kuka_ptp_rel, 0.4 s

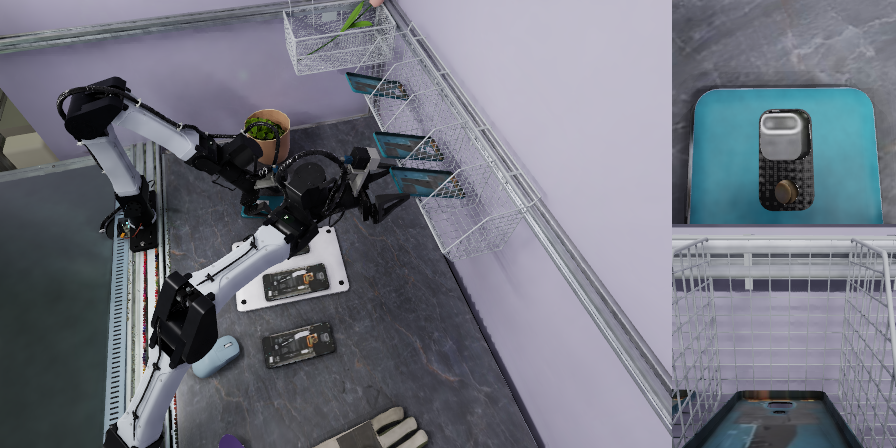R joints 36 137 123 20 35 -5, 607 8 313, 100 0 9, 0 -100 2, 76. L joints -4 91 40 -3 9 12, 364 250 25, 57 -20 -80, -32 -95 1, 92. Camera 352 -465 929, 15 55 -82, 97 -26 0

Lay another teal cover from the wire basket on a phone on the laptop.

R: PTP_REL {A1 3.28, A2 -11.88, A3 -12.61, A4 1.06, A5 3.28, A6 -0.56}
R: GRIP(61.8)
L: PTP_REL {A1 -1.56, A2 -5.55, A3 7.29, A4 -10.80, A5 -0.72, A6 -5.80}
L: GRIP(92.8)
